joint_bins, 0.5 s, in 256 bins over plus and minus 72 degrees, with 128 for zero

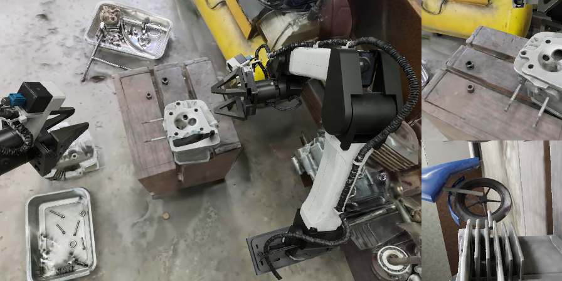R joints -11 127 76 -62 -78 -19, 359 -173 401, 10 97 -20, -12 -19 -98, 89. L joints -6 67 46 -18 46 32, 304 117 538, 46 -77 -43, -87 -50 -4, 33. Camera 63 11 1022, 30 -21 -93, -26 -96 13

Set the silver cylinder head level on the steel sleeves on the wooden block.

128 129 129 126 130 128 240 135 119 125 125 135 127 89
